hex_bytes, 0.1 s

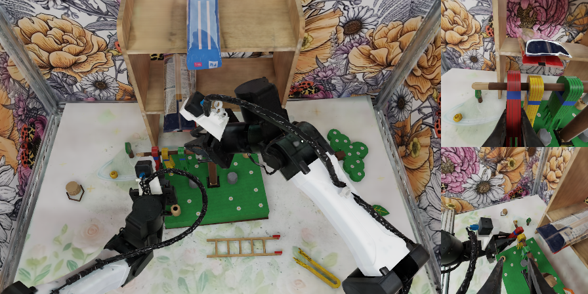R -52 571 372, -82 50 28, 32 0 95, 30. L -152 733 391, -2 15 99, 100 -8 4, 14. Camera 926, 1 85 53, 100 -1 0

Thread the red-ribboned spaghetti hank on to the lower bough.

800800800800800800ADB800800800800800800DEA
